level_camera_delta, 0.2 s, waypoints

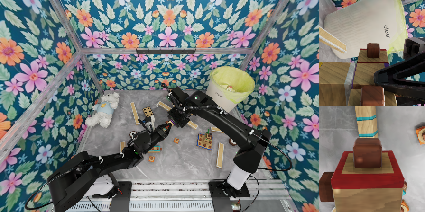R 76 570 340, -25 95 19, 65 31 -69, 31. L 53 583 321, 72 4 69, 24 -95 -19, 31. Camera 799, 0 78 62, 100 0 0

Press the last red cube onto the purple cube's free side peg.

R481496477492491508469 L495526501495494507469
